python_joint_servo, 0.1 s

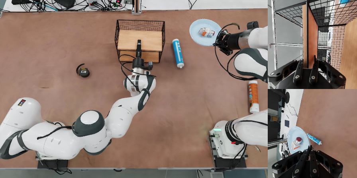R joints 19 -40 -7 -165 11 158 67, 432 -410 310, 49 25 -83, -74 -38 -55, 4. L joints 71 -83 -120 -97 80 132 -77, 560 -5 161, 96 -6 26, 26 -1 -96, 34. Camera -89 22 1038, 35 1 -94, -1 -100 -1
right.servo_j([0.333, -0.702, -0.124, -2.878, 0.186, 2.754, 1.178])
right.gripper.move(0.004)
left.servo_j([1.235, -1.445, -2.098, -1.685, 1.389, 2.312, -1.337])
left.gripper.move(0.034)

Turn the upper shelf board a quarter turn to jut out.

right.gripper.move(0.000)
left.servo_j([1.227, -1.439, -2.096, -1.692, 1.388, 2.308, -1.335])
